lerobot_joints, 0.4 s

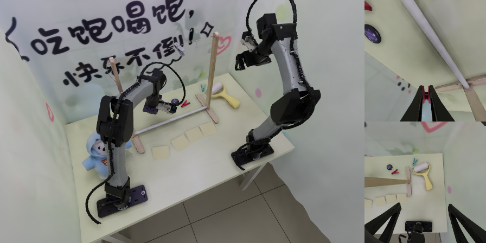R joints -14 77 97 -83 -7 -12, 277 -357 302, 47 0 -88, 0 -100 0, 93. L joints -38 115 93 -58 -10 86, 353 71 87, 25 3 -97, -81 55 -20, 15. Camera -295 157 878, 55 -20 -81, -35 -94 0
{"right_j1.pos": -13.8, "right_j2.pos": 77.2, "right_j3.pos": 97.2, "right_j4.pos": -82.9, "right_j5.pos": -6.5, "right_j6.pos": -11.9, "right_grip.pos": 100, "left_j1.pos": -38.2, "left_j2.pos": 114.9, "left_j3.pos": 93.0, "left_j4.pos": -57.5, "left_j5.pos": -10.3, "left_j6.pos": 86.3, "left_grip.pos": 16}

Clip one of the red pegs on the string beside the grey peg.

{"right_j1.pos": -13.8, "right_j2.pos": 77.2, "right_j3.pos": 97.2, "right_j4.pos": -82.9, "right_j5.pos": -6.5, "right_j6.pos": -11.9, "right_grip.pos": 100, "left_j1.pos": -40.3, "left_j2.pos": 107.6, "left_j3.pos": 88.9, "left_j4.pos": -53.6, "left_j5.pos": -9.6, "left_j6.pos": 86.8, "left_grip.pos": 11}
